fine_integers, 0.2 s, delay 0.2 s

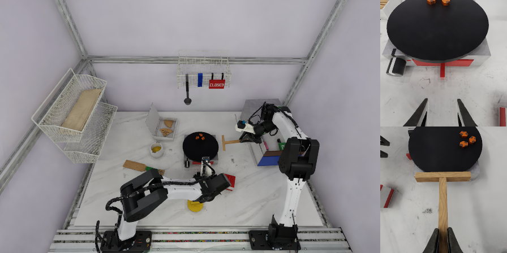R 428 -224 130, 2 63 -78, 100 -4 -1, 11. L 278 -27 62, 79 -1 -62, 0 -100 1, 32. Camera -126 54 890, 65 -1 -76, 0 -100 1
42840,-22432,13044,-18734,-17908,-6515,1149,27816,-2698,6172,28156,52,13708,3226

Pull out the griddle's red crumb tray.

42844,-22411,13056,-18732,-17904,-6517,0,29729,-2698,4753,28152,115,13744,3156
